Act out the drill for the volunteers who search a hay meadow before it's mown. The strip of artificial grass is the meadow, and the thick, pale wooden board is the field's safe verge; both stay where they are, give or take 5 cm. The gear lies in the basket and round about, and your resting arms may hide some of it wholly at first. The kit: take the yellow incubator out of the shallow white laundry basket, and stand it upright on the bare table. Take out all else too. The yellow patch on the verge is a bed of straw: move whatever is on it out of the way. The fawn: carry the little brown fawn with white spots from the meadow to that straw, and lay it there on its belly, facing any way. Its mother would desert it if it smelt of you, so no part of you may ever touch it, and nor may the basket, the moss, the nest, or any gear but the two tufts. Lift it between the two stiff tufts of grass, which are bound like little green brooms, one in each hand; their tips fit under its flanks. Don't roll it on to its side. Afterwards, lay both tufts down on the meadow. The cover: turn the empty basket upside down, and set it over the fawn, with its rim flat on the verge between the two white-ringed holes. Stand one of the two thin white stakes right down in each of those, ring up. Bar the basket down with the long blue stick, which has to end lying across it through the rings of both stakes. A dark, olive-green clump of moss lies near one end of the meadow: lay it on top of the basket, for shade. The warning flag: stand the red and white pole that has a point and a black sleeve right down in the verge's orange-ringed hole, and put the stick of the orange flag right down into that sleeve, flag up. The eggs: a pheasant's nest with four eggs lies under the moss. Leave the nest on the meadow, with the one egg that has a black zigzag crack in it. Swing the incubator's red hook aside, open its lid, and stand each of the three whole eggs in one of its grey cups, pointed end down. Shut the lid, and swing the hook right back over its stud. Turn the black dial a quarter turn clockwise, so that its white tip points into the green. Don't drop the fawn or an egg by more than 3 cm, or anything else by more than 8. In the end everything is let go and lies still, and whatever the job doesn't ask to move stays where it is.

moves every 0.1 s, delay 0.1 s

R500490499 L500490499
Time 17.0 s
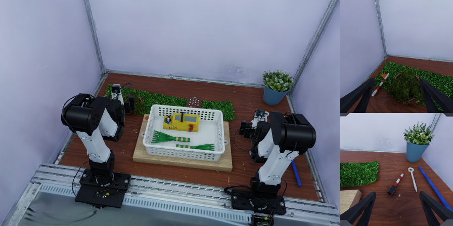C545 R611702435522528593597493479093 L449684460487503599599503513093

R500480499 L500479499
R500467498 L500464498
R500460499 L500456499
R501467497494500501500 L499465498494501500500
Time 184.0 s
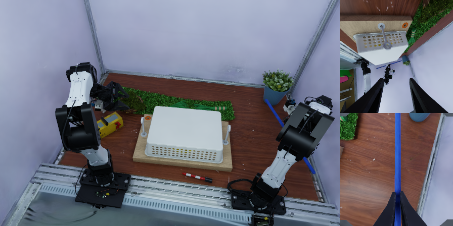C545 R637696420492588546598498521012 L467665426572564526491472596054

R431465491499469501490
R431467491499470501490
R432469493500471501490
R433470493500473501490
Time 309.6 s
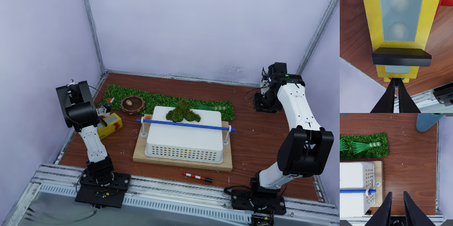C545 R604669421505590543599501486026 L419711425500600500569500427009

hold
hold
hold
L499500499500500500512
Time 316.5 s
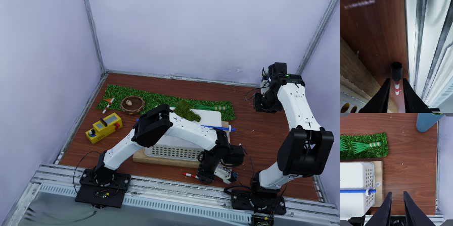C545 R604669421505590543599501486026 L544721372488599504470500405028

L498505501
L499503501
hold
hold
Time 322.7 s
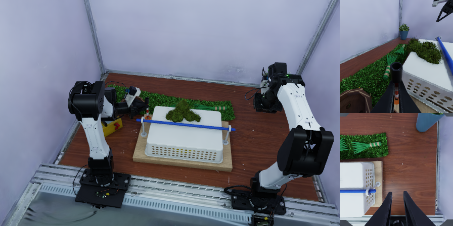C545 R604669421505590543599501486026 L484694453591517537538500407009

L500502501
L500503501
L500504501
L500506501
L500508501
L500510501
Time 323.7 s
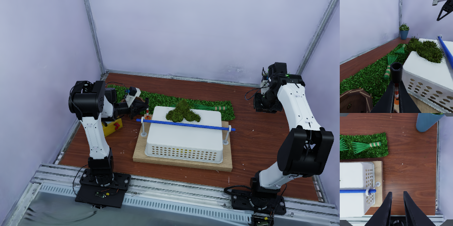C545 R604669421505590543599501486026 L484694453591517537537502407009

L500509499
L500509499
L500508499
L500504500
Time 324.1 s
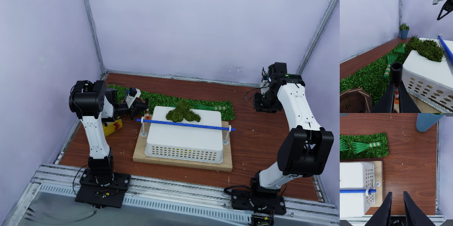C545 R604669421505590543599501486026 L484696453591517537537500407009

hold
hold
hold
hold
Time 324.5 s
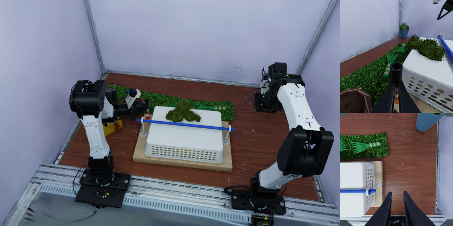C545 R604669421505590543599501486026 L484696453591517537537501407009

L500505500
L500508500
L500510500
L500510500
L500509500
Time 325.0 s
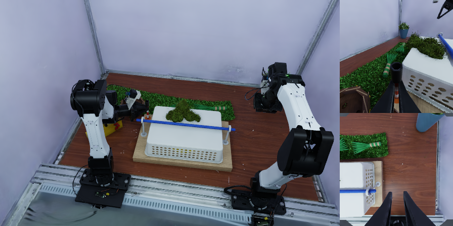C545 R604669421505590543599501486026 L484699453592517537537500407009

L500509500
L500509500
L500508501
L500504501
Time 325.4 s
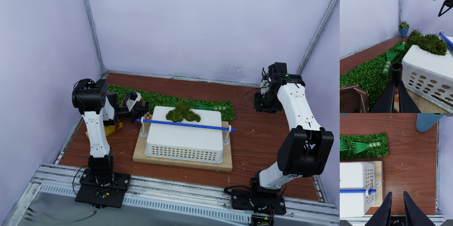C545 R604669421505590543599501486026 L484702453592517537537501407009

L500502500
L499502501
hold
L499502501
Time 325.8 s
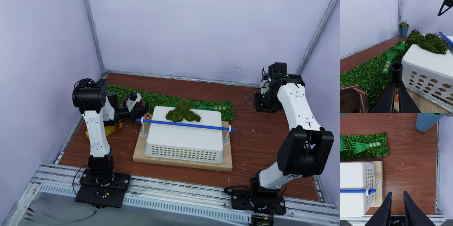C545 R604669421505590543599501486026 L484702453592517536537501407009

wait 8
L500501501499499500522
L500501500499499500522
L500501500499499500517
L501498499
L501497499
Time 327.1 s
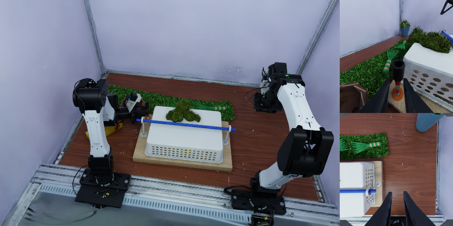C545 R604669421505590543599501486026 L484703454591518538539500408030

L501497498
L494494496
L487492493
L480488490
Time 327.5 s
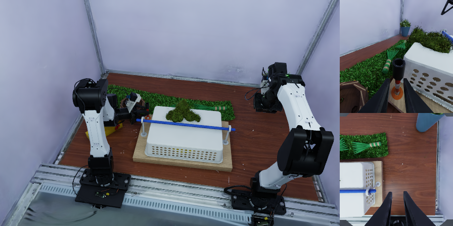C545 R604669421505590543599501486026 L481703454590519539540498409030

L477484486503503500500
L477486488500503501500
L478488492497501502500
L478491505491496505500
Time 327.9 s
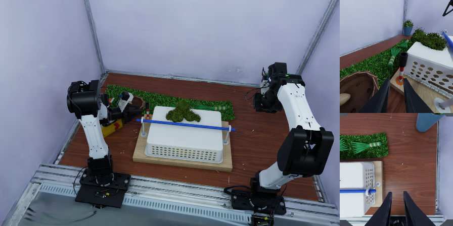C545 R604669421505590543599501486026 L472700452588521543544498410030

L477494515486491508500
L473498525481486513500
L467502532478482517500
L462504534475481521500
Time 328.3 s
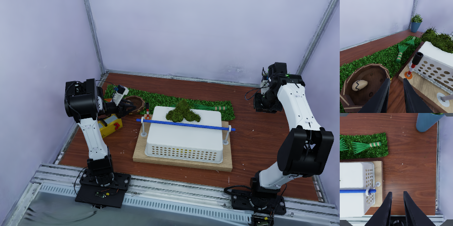C545 R604669421505590543599501486026 L464698460580535549555490417030

L458507533473481523500
L456511530468481524500
L455519524464481525500
L455522516460482524500
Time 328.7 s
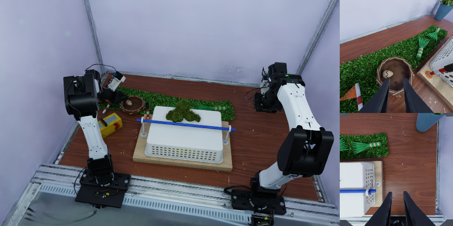C545 R604669421505590543599501486026 L450696475558563552572489432030

L457521508458482523500
L460519500458482523500
L464518493457482523500
L467517487459482525500
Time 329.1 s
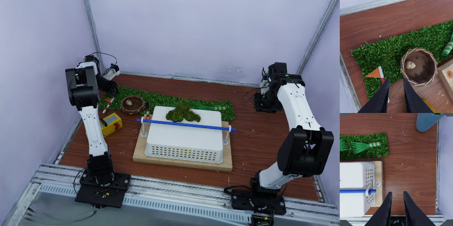C545 R604669421505590543599501486026 L436700484532588535586488451030

L467515484461482526500
L473513479467484524500
L478509477473487520500
L487505476480492513500
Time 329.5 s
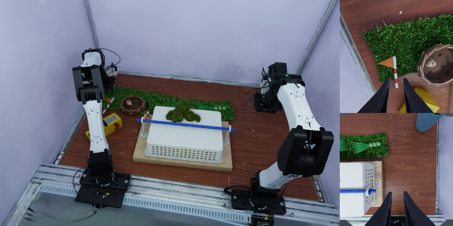C545 R604669421505590543599501486026 L428704486507599512595497468030

L493501480487496508500
L498500485491498504500
L501499490494499502500
L502499493496500501500
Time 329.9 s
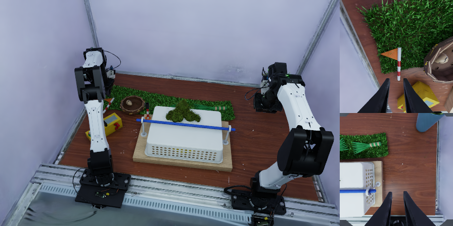C545 R604669421505590543599501486026 L425704482501600503596500472030

L503499495496501501500
L503500496497501501500
L502500498
L501501498
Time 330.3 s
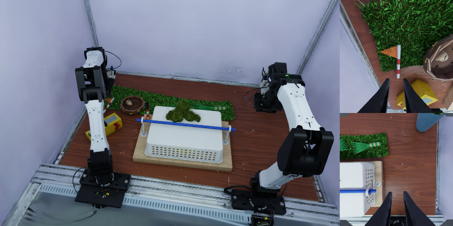C545 R604669421505590543599501486026 L426704481499600501596501471030

hold
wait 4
L500509501
L500519501
L500528500
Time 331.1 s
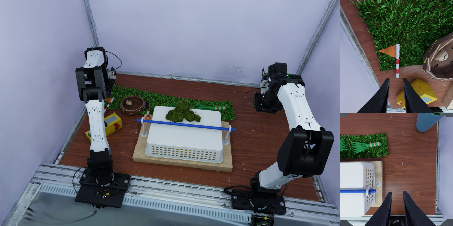C545 R604669421505590543599501486026 L426705481499600500596501471030

L501530500
L500526503
L499518505
L500516504
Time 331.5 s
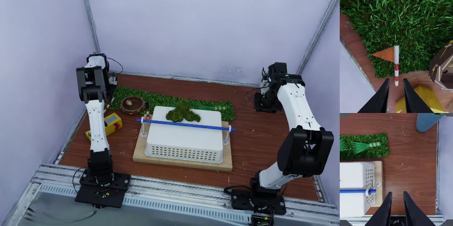C545 R604669421505590543599501486026 L426713480500600499596500471030

L500515503
L500515501
L500514501
L500512500
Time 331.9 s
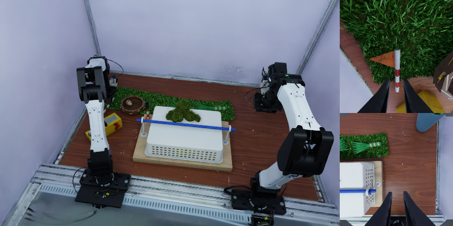C545 R604669421505590543599501486026 L426716481499600500596501471030

L500513499
L500513499
L500513499
L500510498
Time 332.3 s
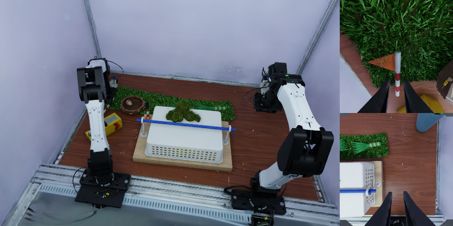C545 R604669421505590543599501486026 L426719481499600501596501471030

L501508498
L501506498
L500505498
L500505497
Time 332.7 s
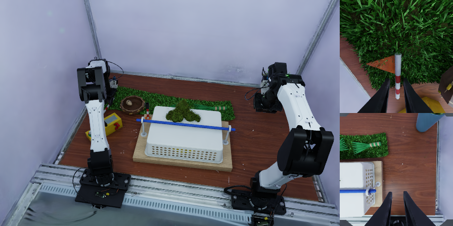C545 R604669421505590543599501486026 L426719481499600501596501471030

L501505497
L500505498
L500502499
hold
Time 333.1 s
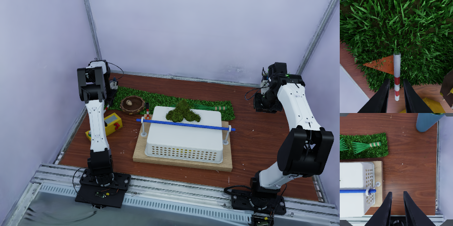C545 R604669421505590543599501486026 L426720481499600500596501471030

hold
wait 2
L500501499
L500502500
L500502499500500500470
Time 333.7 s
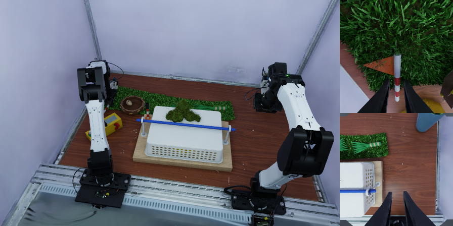C545 R604669421505590543599501486026 L426721481499600500596501471030

L500502499500500500470
L501502498499500499489
L502502498499500499492
L502502498499500499492
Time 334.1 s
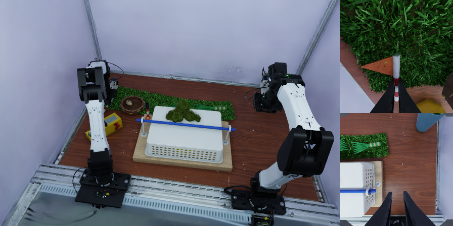C545 R604669421505590543599501486026 L426721481499600501596502471009

L502502498499500499492
L502491498
L502479498
L508467498505501495492
L513455501512502492492
L523449503525504487492
L530441507535506484492
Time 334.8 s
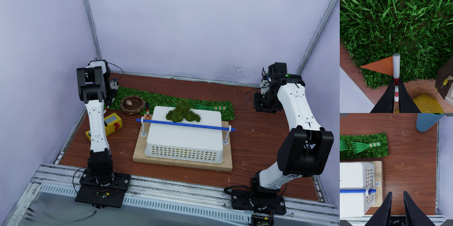C545 R604669421505590543599501486026 L429717477505600502596496471009

L537436510545508482492
L542435518551509482492
L547433516554509481492
L550428514556509481492
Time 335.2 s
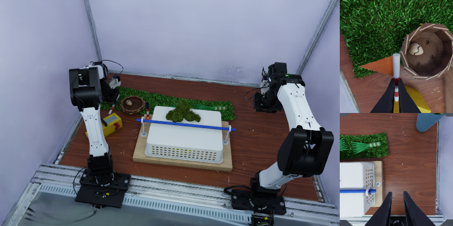C545 R604669421505590543599501486026 L441706470523591533593490465009

L554422509556510479492
L558415504556512477492
L560413498552515475492
L558411494550517474492
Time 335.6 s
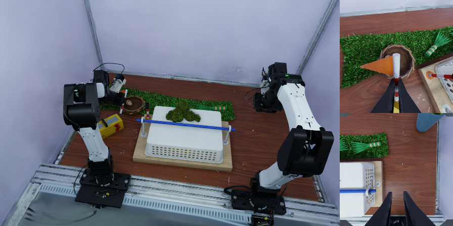C545 R604669421505590543599501486026 L457695464542564564588488454009

L556411490548520475492
L556411484546523477492
L553414479543525479492
L551417476541526481492
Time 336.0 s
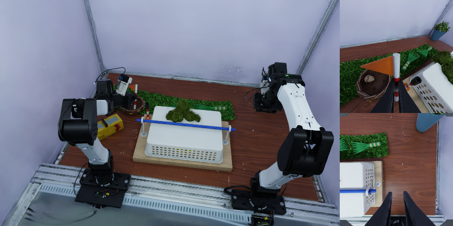C545 R604669421505590543599501486026 L474681458566529569575486435009

L536438481534520487491
L522459487527513491491
L510475494520507495491
L505483497515504497492
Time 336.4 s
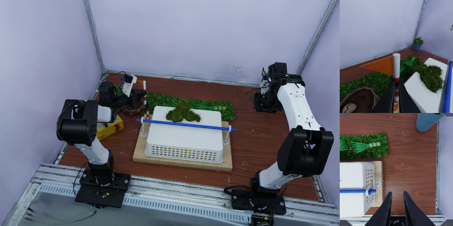C545 R604669421505590543599501486026 L482673454578508562563492423009

L503486498512503499491
L503490499510502499491
L502490499509501499492
L502489499507501500491
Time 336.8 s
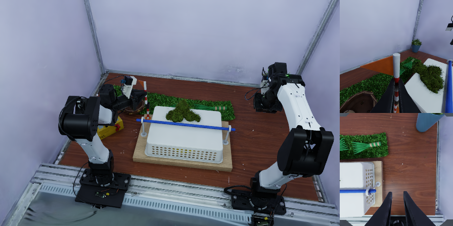C545 R604669421505590543599501486026 L483673453579503561561496421009

L501489499506501500491
L501490500505501500491
L501490500505501500491
L501490500505501500491
L501490500505501500491
L501490500505500500491
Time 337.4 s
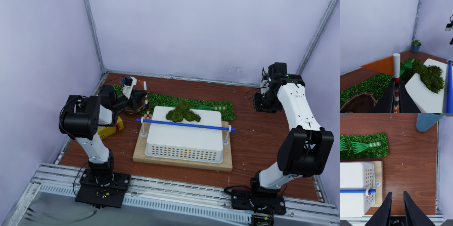C545 R604669421505590543599501486026 L483673453579503561561497421009

L501490501505500500491
L501491501504500500491
L500493501503500500491
L500494501
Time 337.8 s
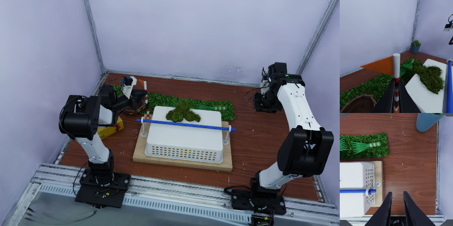C545 R604669421505590543599501486026 L483672453579501561561498421009

L500495501
L500495501
L500495501
L500496501
L500498500
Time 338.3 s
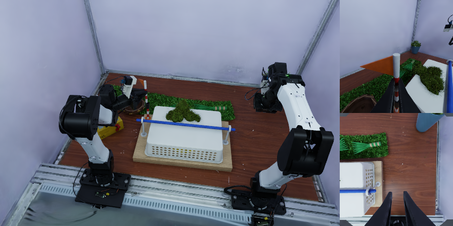C545 R604669421505590543599501486026 L483671453579500561561499421009

hold
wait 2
L501503500
L502505500
L502506501
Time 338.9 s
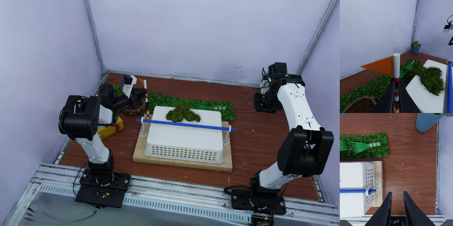C545 R604669421505590543599501486026 L484671453580500560560500420009

L502509501
L500510502
L499511502
L499510501
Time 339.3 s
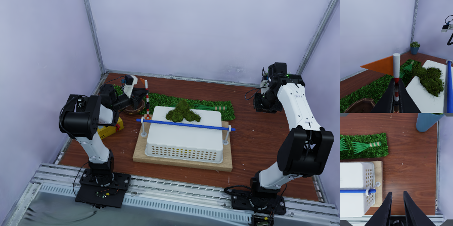C545 R604669421505590543599501486026 L484670453580499560560501420009

L499510501
L499510501497499500492
L498510501497499500492
L498510501497499500492
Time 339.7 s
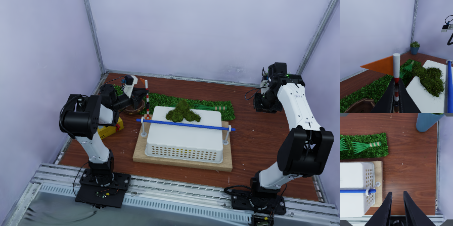C545 R604669421505590543599501486026 L484671453580499560560501420009

L498508500
L498505500
L499502500
hold
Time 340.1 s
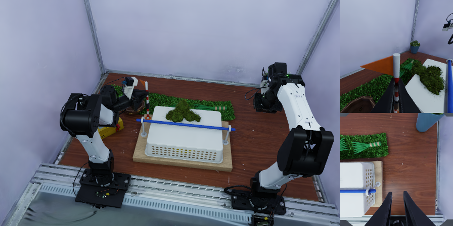C545 R604669421505590543599501486026 L484673453580500560560500420009

hold
L499501501
L499502501
L499504500
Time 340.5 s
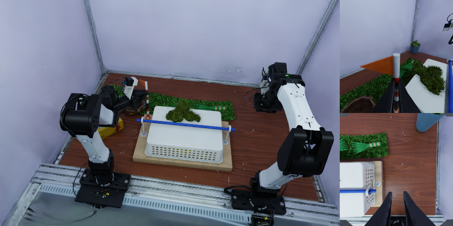C545 R604669421505590543599501486026 L484673453580500560560500420009

L500505500
L500505499
L500505500
L500503499
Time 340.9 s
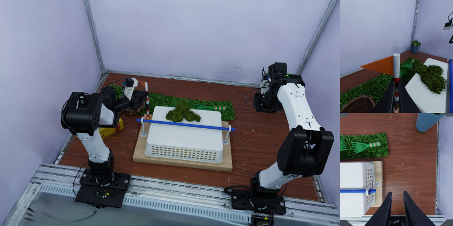C545 R604669421505590543599501486026 L484675453580500560560500420009

L500502500
hold
hold
hold
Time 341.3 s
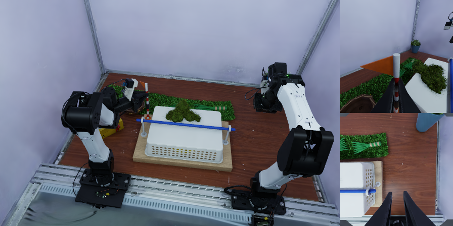C545 R604669421505590543599501486026 L484675453580500560560500420009

hold
L500503499500500500509
L499506499
L499509499
L498509499
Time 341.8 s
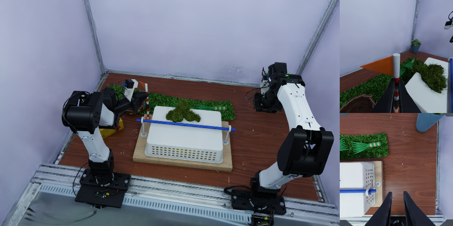C545 R604669421505590543599501486026 L484676453580500561561500420010

L498509499
L498511499
L498514499497500500500
L498514499496500500500
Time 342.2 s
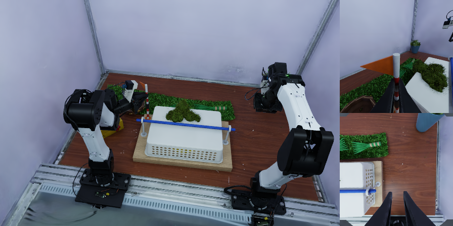C545 R604669421505590543599501486026 L484676453580497560560504420010

L498514500495499501500
L498514500494499501500
L498514500493499501500
L498514500493499501500
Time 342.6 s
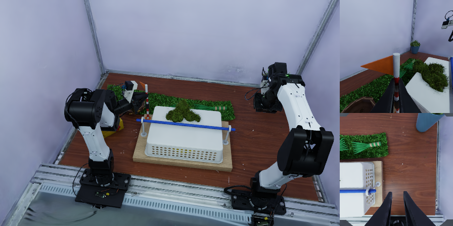C545 R604669421505590543599501486026 L484676453580496560560504420010

L498514500493499501500
L498514500493499501500
L499514500494499501500
L499513500494499501500
L499513499494499501500
L499513500494500500500
L499512500494500500500
L500512500494500500500
L500510500495500500500
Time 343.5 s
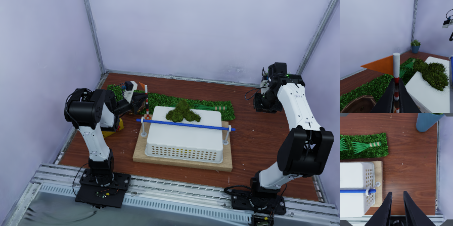C545 R604669421505590543599501486026 L483680453580500560560501420010

hold
hold
L502501501
L502502501
L502502501
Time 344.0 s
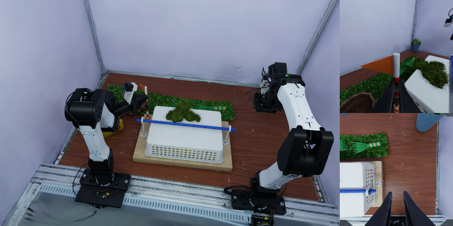C545 R604669421505590543599501486026 L483680453580499560560501420010

L501502501
L501502500499500500530
L501502500499500500530
L502494500503501500517
